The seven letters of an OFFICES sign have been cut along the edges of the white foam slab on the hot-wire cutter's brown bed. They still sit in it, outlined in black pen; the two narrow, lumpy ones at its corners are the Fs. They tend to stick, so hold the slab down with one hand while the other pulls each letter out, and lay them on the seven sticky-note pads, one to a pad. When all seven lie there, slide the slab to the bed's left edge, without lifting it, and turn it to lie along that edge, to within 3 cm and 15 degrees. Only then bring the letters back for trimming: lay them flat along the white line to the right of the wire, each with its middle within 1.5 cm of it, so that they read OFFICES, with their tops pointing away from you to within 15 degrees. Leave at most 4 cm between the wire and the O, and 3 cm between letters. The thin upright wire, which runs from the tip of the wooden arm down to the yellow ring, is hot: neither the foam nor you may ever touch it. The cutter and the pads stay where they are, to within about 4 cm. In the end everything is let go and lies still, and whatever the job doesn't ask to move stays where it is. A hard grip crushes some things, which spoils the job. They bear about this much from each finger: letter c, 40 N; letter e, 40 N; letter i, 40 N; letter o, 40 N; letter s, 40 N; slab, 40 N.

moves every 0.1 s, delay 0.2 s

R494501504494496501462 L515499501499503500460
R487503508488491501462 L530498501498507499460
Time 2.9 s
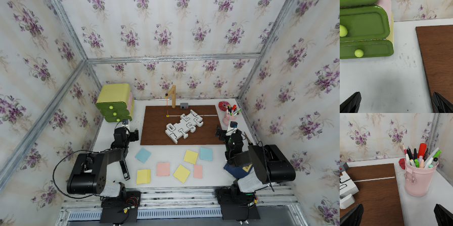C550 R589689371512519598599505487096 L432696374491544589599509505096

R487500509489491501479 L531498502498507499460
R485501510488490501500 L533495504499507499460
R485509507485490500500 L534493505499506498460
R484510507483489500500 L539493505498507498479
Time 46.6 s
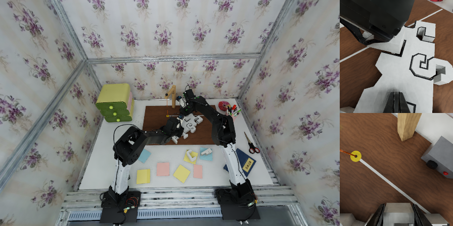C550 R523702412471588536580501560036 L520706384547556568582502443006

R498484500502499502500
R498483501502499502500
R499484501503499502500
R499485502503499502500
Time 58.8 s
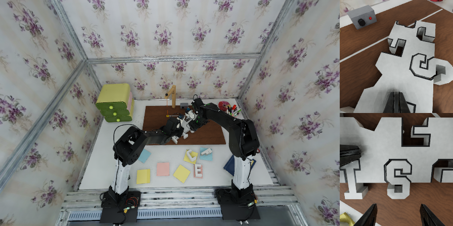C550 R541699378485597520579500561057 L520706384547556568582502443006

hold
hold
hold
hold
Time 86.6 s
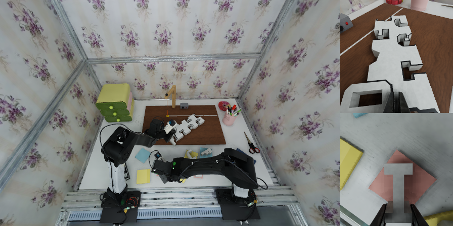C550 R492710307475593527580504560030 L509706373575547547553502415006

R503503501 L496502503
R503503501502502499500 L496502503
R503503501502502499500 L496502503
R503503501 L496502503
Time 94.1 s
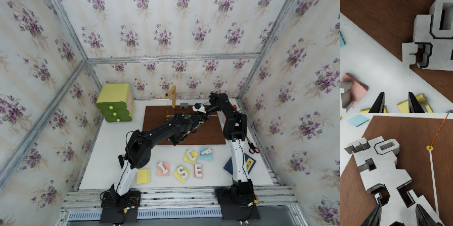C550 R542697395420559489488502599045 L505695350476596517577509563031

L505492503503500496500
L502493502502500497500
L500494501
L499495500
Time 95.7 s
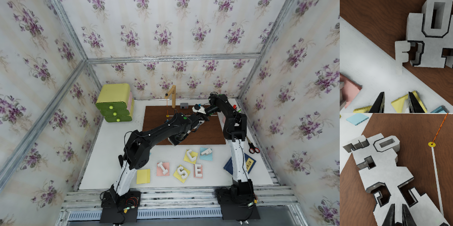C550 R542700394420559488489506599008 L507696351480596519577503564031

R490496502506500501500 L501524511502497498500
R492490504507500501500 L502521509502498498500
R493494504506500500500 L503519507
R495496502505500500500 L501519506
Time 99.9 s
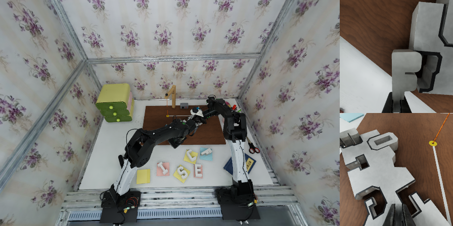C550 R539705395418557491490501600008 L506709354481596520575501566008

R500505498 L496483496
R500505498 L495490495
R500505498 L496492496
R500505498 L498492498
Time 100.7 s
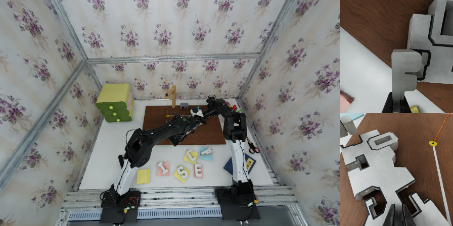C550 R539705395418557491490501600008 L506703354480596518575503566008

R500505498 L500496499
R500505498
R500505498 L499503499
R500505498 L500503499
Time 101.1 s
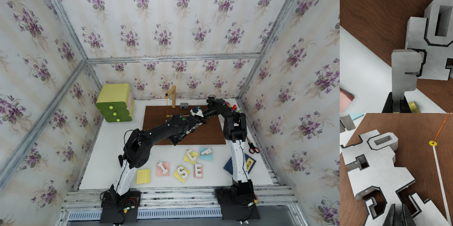C550 R539705395418557491490501600008 L506700354481596520575501566008

R500505498 L500502500
R500505498
R500505498
R500505498
R500505498
R500505498
R500505498
R500505498 L491502489
R500505498 L481502477
R500505498 L483499479
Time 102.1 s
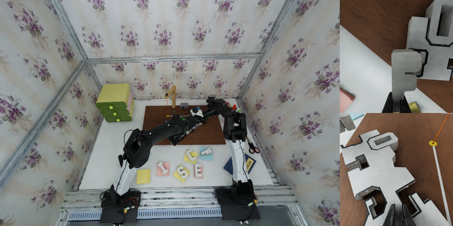C550 R539705395419557491490501600008 L505701353481596519575502566008

R500505498 L486491481503500496500
R500505498 L489491480504501495500
R500505498 L483496473503501496500
R500505498 L482496472502501496500
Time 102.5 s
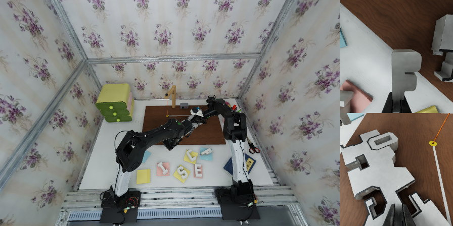C550 R539705395419557491490501600008 L497702346478596517575506566008

R500505498 L482496472503501496500
R500505498 L481497472503501496500
R500505498 L490498481502501496500
R500505498 L489498481502500497500
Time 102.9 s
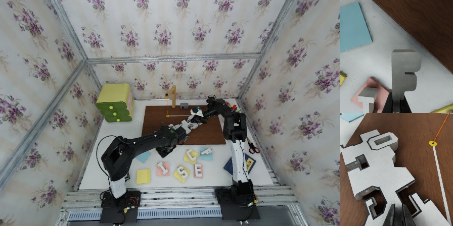C550 R539705395419557491490501600008 L488701335478596518576505565008

R500505498 L487499478502500497500
R500505498 L479500469
R500505498 L486498478501500497500
R500505498 L487497480501500497500
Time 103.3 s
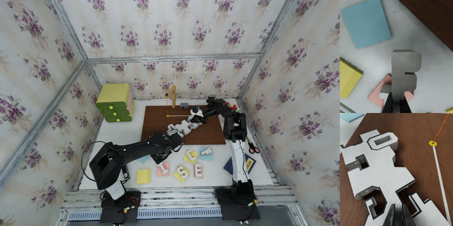C550 R539705395419557491490501600008 L482701326479596519576504565008

R500505498 L483500476
R500505498 L476502468
R500505498 L484499476
R500505498 L483499476
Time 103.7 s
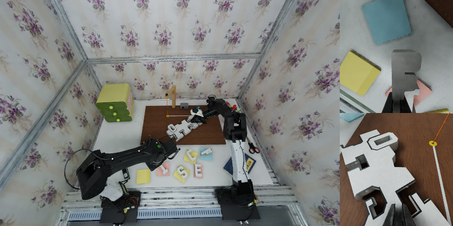C550 R539705395419557491490501600008 L475701318480596520577502564008

R500505498 L479501472
R500505498 L472503466
R500505498 L472507466498500500500
R500505498 L476512471
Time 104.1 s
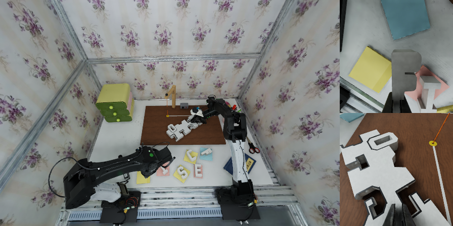C550 R539705395419557491490501600008 L469701310482596522577500564008

R500505498 L479515474
R500505498 L487511482498499501500
R500505498 L495512489
R500505498 L499513494
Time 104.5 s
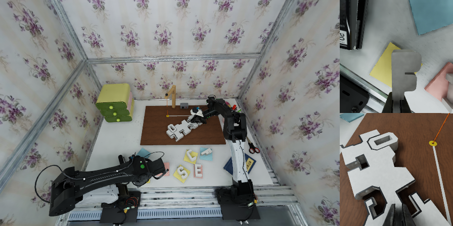C550 R539705395419557491490501600008 L462704301483596522578500562008

R500505498 L501516496
R500505498 L503514497
R500505498 L505513498
R500505498 L506512498
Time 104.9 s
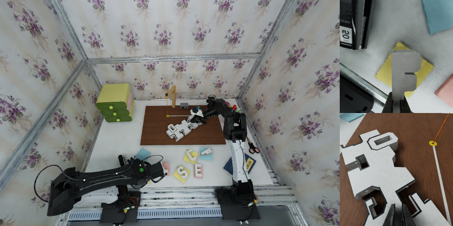C550 R539705395419557491490501600008 L460708300481596522577501563008

R500505498 L506510498
R500505498 L505510498
R500505498 L505510497
R500505498 L504508497
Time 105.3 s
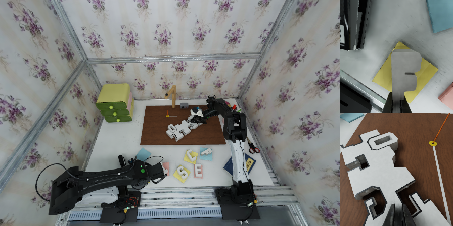C550 R539705395419557491490501600008 L460710300481596522577500563008

R500505498 L504506497
R500505498 L504504497
R500505498 L503503497
R500505498 L502503497
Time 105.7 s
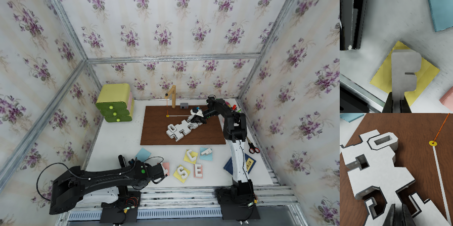C550 R539705395419557491490501600008 L460712300482596522577500564008

R500505498 L502503497
R500505498 L502503497
R500505498 L502502497
R500505498 L501501498
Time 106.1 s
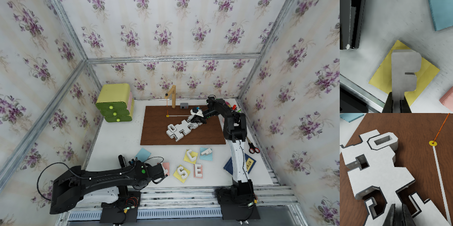C550 R539705395419557491490501600008 L461712300482596522577500563008

R500505498
R500505498
R500505498
R500505498
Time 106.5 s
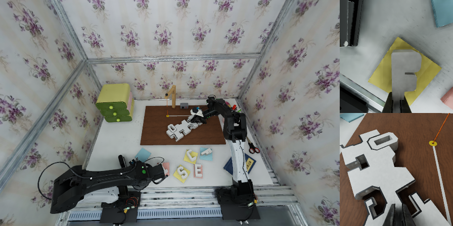C550 R539705395419557491490501600008 L461713299482596521578501563008

R500505498
R500505498 L500500500500500501540
R500505498 L500500500500500501540
R500505498 L500500500500500500538
R500505498 L500499501500500500515
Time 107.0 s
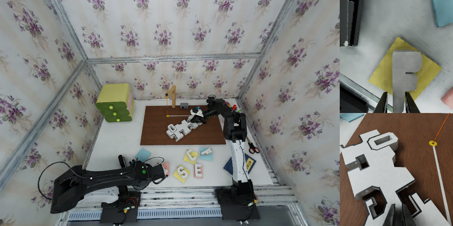C550 R539705395419557491490501600008 L461713299482596521577501563035

R500505498 L500499501500500500508
R500505498
R500505498
R500505498
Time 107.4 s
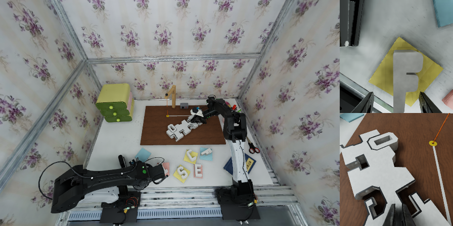C550 R539705395419557491490501600008 L461713299482596520577501563061

R500505498 L501483500
R500505498 L501467500
R500505498 L507462512501500500500
R500505498 L508467523502500503500
R500505498 L504479526502501506500
R500505498 L506489532503502508500
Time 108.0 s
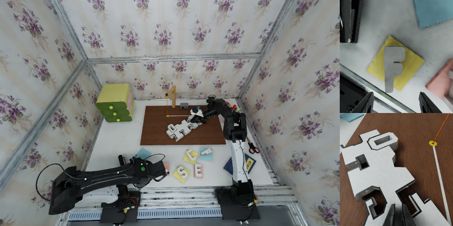C550 R539705395419557491490501600008 L465704301485596522577497564061

R500505498 L510493537504503507500
R500505498 L514495543505503506500
R500505498 L512496534505504503500
R500505498 L515496536506504502500
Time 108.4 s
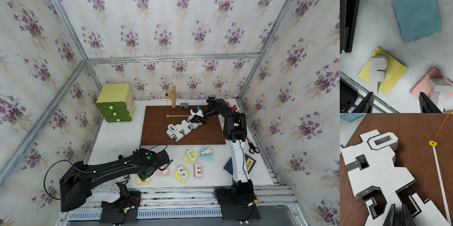C550 R539705395419557491490501600008 L467701310479595521576502565061

R500505498 L516496539506504503500
R500505498 L521496547507503503500
R500505498 L516497538507503502500
R500505498 L515497538507503502500
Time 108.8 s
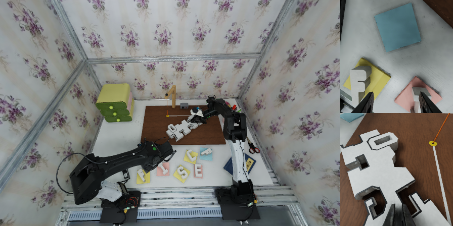C550 R539705395419557491490501600008 L471701320477594523577503564061

R500505498 L515496540507502503500
R500505498 L519496548507502504500
R500505498 L514497538506502503500
R500505498 L513497537506502503500
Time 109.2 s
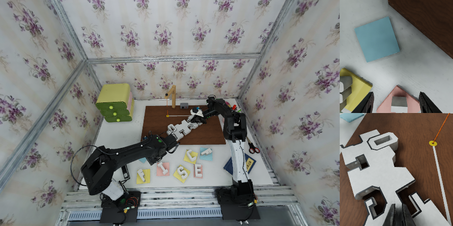C550 R539705395419557491490501600008 L476701331475593527578502563061

R500505498 L513497539506502504500
R500505498 L517497547507502504500
R500505498 L511498537506501504500
R500505498 L510498536506501504500
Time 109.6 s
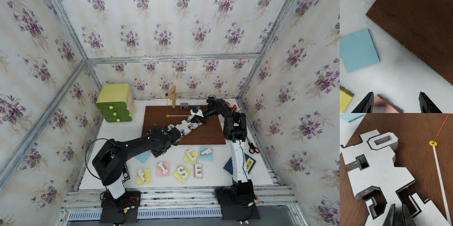C550 R539705395419557491490501600008 L482700342474592530578502562061

R500505498 L512497539506501505500
R500505498 L516497547507501505500
R500505498 L509499535505501506500
R500505498 L506499533504501506500
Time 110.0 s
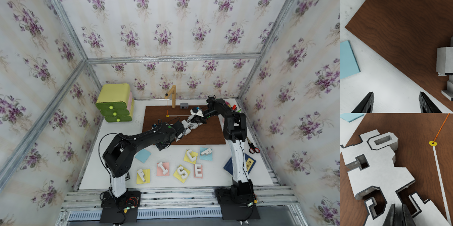C550 R539705395419557491490501600008 L487700353473590534578500562061

R500505498 L507499536504501507500
R500505498 L511498543505501507500
R500505498 L510500543505501507500
R500505498 L506501536504501507500
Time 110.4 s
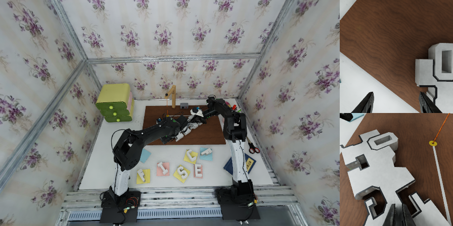C550 R539705395419557491490501600008 L492700364472588537579499562061

R500505498 L503500531503501507500
R500505498 L500500525503501507500
R500505498 L499501521503501507500
R500505498 L498502518502500506500
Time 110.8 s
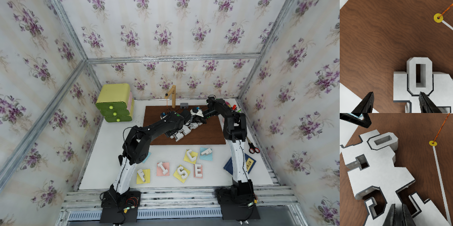C550 R539705395419557491490501600008 L497699374471586541579498561061

R500505498 L497502517502500506500
R500505498 L497502516502500505500
R500505498 L495502514502500505500
R500505498 L496502514502500505500
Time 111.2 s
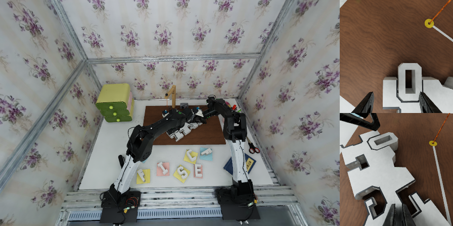C550 R539705395419557491490501600008 L499699379469585542580499560061

R500505498 L497502514502500505500
R500505498 L496503514502500505500
R500505498 L494503511501500505500
R500505498 L493503508501499505500
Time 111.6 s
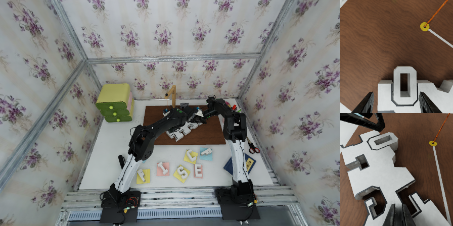C550 R539705395419557491490501600008 L500699381469585543580499560061

R500505498 L493503507501499504500
R500505498 L494503506501499504500
R500505498 L494503506502499504500
R500505498 L494503507502499504500
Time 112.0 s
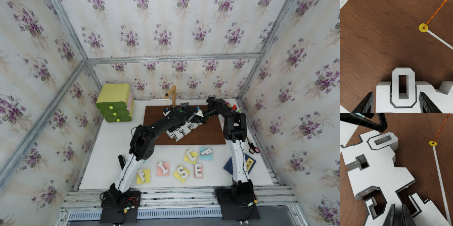C550 R539705395419557491490501600008 L500699382468585543580500560061

R500505498 L494503506501500503500
R500505498 L496502505
R500505498 L498500503
R500505498
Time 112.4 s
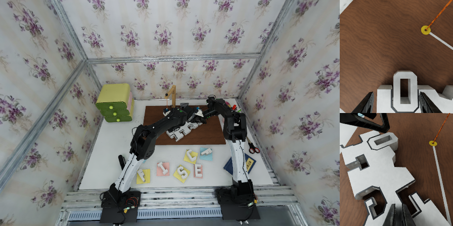C550 R539705395419557491490501600008 L499700383466584543580502560061

R500505498 L502500500
R500505498 L502500500
R500505498 L502500500
R500505498 L502500500
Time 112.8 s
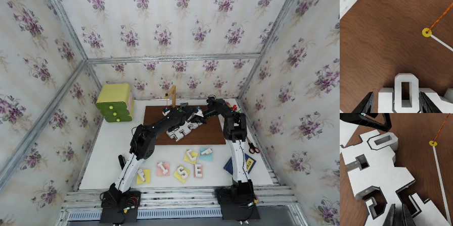C550 R539705395419557491490501600008 L498700384465583543580503560061

R500505498 L502500500
R500505498 L502500500
R500505498
R500505498
R500505498
R500505498 L501503508
R500505498 L500506516
R500505498 L499512521
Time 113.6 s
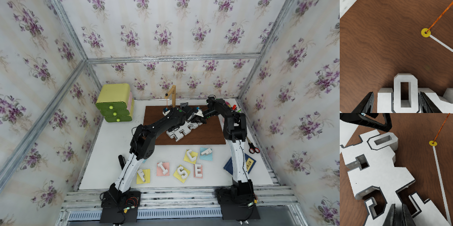C550 R539705395419557491490501600008 L498700384465583543580502560061

R500505498 L495516519
R500505498 L494515514
R500505498 L497512508
R500505498 L500510504
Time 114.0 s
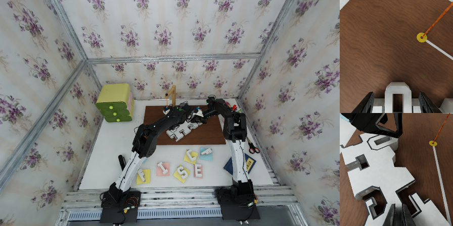C550 R539705395419557491490501600007 L498703389465583544580502560061

R500505498 L501509503
R500505498 L499509501
R500505498 L498512499
R500505498 L497514499
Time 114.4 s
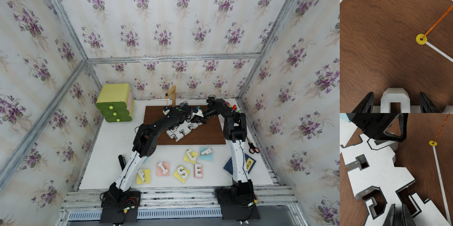C550 R539705395419557491490501600007 L498705391465583544580501560061

R500505498 L497515498
R500505498 L497514499
R500505498 L497512499
R500505498 L497508499
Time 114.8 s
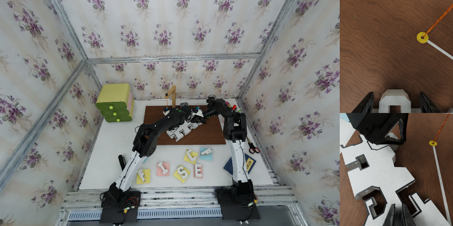C550 R539705395419557491490501600007 L498707391466583544580501560061

R500505498 L498506500
R500505498 L497506499
R500505498 L497506499
R500505498 L497506499
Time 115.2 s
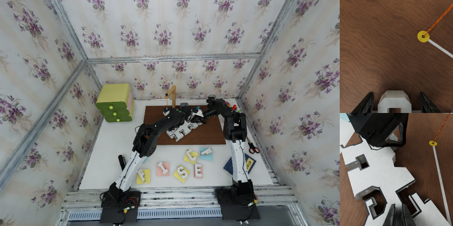C550 R539705395419557491490501600007 L498709391466583545580501560061

R500505498 L497506498
R500505498 L497505498
R500505498 L499504499
R500505498
R500505498
R500505498
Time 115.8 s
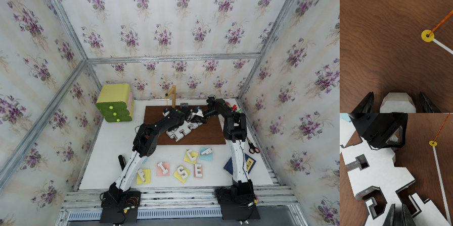C550 R539705395419557491490501600007 L497710391465583543580503560061

R500505498 L501497500
R500505498 L501497500
R500505498 L501497500
R500505498 L501497501
R500505498 L501497501
R500505498 L500497501
R500505498 L500497501
R500505498 L500498500501500500494
R500505498 L500498500501500500494
R500505498 L500498500501500500488
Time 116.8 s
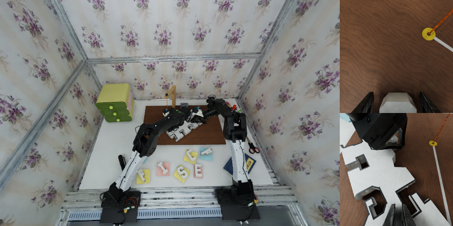C550 R539705395419557491490501600007 L497711391465583543580503560060

R500505498 L500498500501500500488
R500505498 L500498500501500500488
R500505498 L500498500501500500488
R500505498 L500498500501500500490
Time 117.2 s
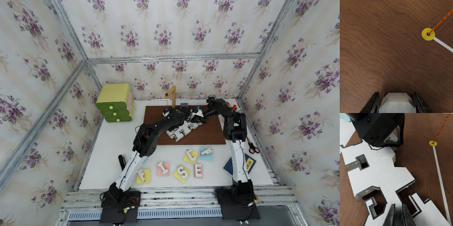C550 R539705395419557491490501600007 L497711391465583543580502560045

R500505498 L500498499501500500491
R500505498 L499498499500500500494
R500505498 L500498499500500500494
R500505498 L500487500500500500504
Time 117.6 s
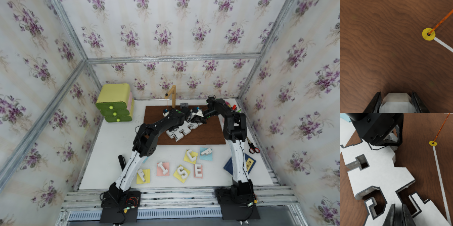C550 R539705395419557491490501600007 L497711391465583543580502560041

R500505498 L500476500
R500505498 L500466500
R501505498 L501457501
R502506498 L501466501
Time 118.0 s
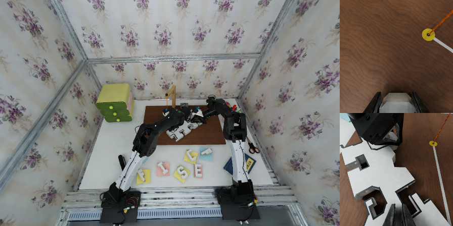C550 R538705395419557491490501599007 L497709391465583543580503560041

R503506498 L501478501
R502505498 L499494498
R502505498 L497498496
R502505498 L498498498
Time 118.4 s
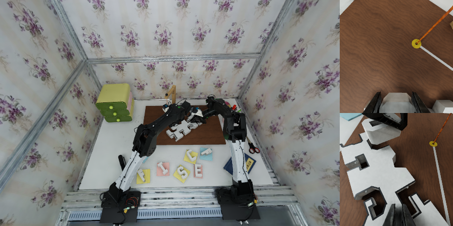C550 R538705395419558492490500599007 L498700392467583544580500560041

R502505498 L499498498
R502505498 L500498499
R502505498
R502505498
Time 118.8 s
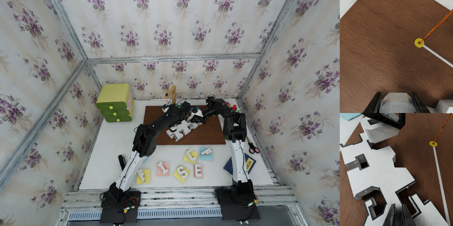C550 R538705395419558492490500599007 L497699391466583543580502560041

R502505498
R502505498 L500502500
R502505498 L500502501
R502505498 L500502501
